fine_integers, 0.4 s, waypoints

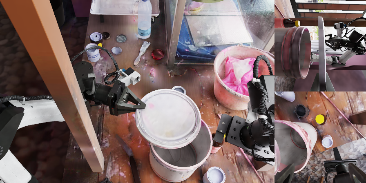R 220 -248 265, 21 8 -97, -17 -98 -11, 94. L 277 14 244, -12 -99 0, 3 0 100, 7. Camera -65 -57 865, 53 13 -84, 23 -97 0
22003,-24758,26470,-30176,2764,-3116,9400,27722,1355,24418,15701,-651,-1170,745

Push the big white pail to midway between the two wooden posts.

22735,-25009,27408,-30059,2621,-4048,9370,26781,873,24334,15721,-1142,-1429,0
